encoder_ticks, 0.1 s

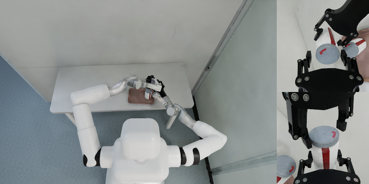R joints 42 54 -69 -102 18 2 -27, 567 -136 185, 91 42 4, 27 -67 69, 52. L joints -111 17 111 -84 -42 23 -28, 545 -99 234, 47 -54 -70, -70 26 -67, 63. Camera -147 31 1257, 51 -3 -86, -1 -100 2
2521,2667,1261,883,2252,2076,1739,52,787,2236,3316,1089,1571,2312,1725,63

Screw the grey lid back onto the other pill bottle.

2521,2669,1262,884,2253,2075,1739,12,784,2239,3317,1086,1573,2308,1718,67
